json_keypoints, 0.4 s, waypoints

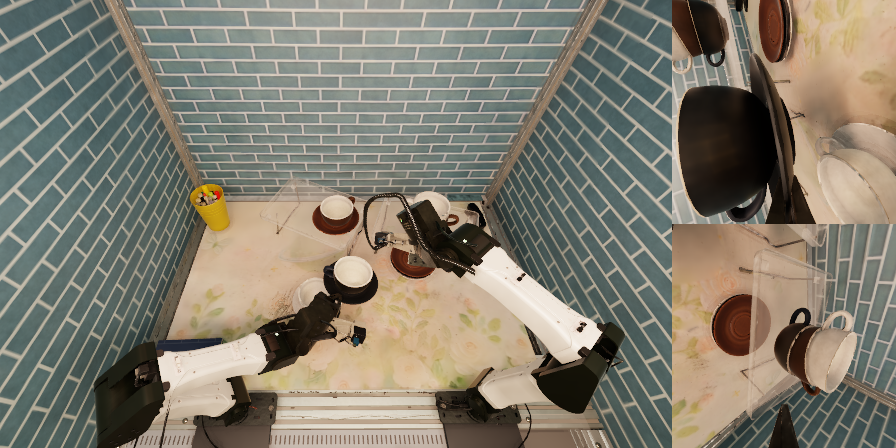R 326 -159 290, 71 -11 -70, 69 -10 72, 0. L 231 48 157, 77 -46 -44, -34 28 -90, 3. Camera -132 57 892, 65 -1 -76, -1 -100 0
{"right": {"points": [241.1, -145.5, 374.1, 319.0, -157.6, 283.1, 332.8, -159.7, 297.4]}, "left": {"points": [138.3, 102.8, 209.3, 226.9, 50.9, 146.2, 234.8, 44.4, 166.9]}}

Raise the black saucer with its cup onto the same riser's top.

{"right": {"points": [240.6, -145.9, 374.4, 318.7, -157.5, 283.5, 332.5, -159.6, 297.8]}, "left": {"points": [142.0, 94.1, 236.8, 235.7, 34.6, 190.2, 241.0, 31.4, 209.3]}}
